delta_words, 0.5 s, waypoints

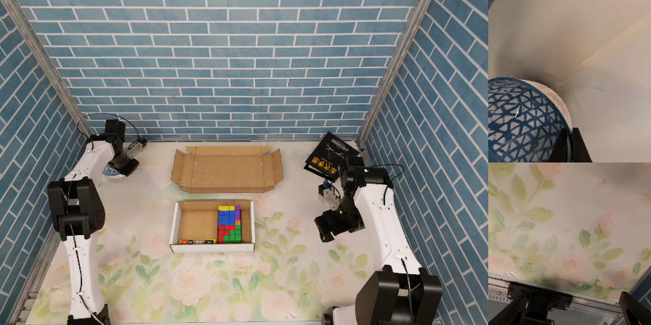R 260 726 352, 0 100 -1, 94 0 35, 88. L -435 841 664, -15 93 33, 83 30 -48, 7. Camera 895, 0 77 64, 100 0 0

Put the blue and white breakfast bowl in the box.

R right 1 up 1 tipaway 0 close 1 L right 20 up 50 near 20 tipaway 0 close 7
